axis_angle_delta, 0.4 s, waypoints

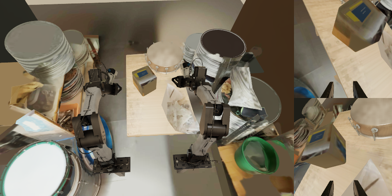R 463 -172 173, 63 58 -51, 40 -81 -43, 30. L 413 185 172, 49 -49 -72, -41 -86 31, 30. Camera -146 31 964, 52 -2 -85, -5 -100 -1

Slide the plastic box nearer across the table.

right position: 4.3 4.2 -3.9; rotation: 0.67 -0.14 0.73 14.8; gripper: 1.6
left position: 3.1 -3.7 -3.6; rotation: -0.64 -0.15 -0.75 12.9; gripper: 1.5
